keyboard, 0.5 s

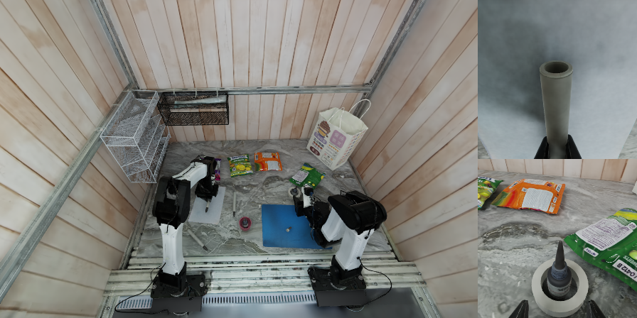R 279 854 472, -22 32 92, 97 -1 23, 47. L -167 876 473, -1 99 -10, 99 0 -13, 13. Camera 905, -1 76 64, 100 2 0

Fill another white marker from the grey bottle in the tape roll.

L> f9 s2 x13
